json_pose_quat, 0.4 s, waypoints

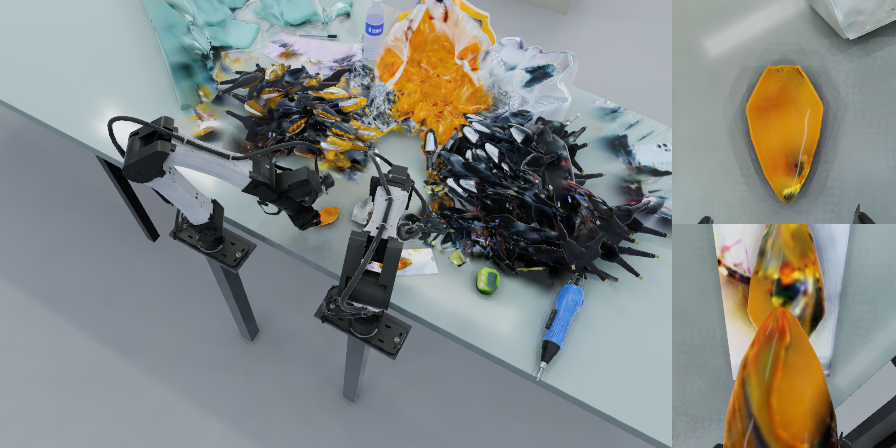R 163 -176 89, -5 6 -100, -83 -55 1, 48. L 181 29 63, 42 -23 -88, -48 -88 -1, 60. Camera -410 -376 1157, 46 26 -85, 50 -87 1
{"right": {"position": [0.163, -0.176, 0.089], "rotation": [0.016, -0.881, 0.472, 0.037], "gripper": 0.048}, "left": {"position": [0.181, 0.029, 0.063], "rotation": [0.059, 0.938, -0.242, 0.241], "gripper": 0.060}}

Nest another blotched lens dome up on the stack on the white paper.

{"right": {"position": [0.167, -0.188, 0.072], "rotation": [0.009, -0.882, 0.471, 0.022], "gripper": 0.042}, "left": {"position": [0.194, 0.021, 0.044], "rotation": [0.058, 0.939, -0.237, 0.242]}}
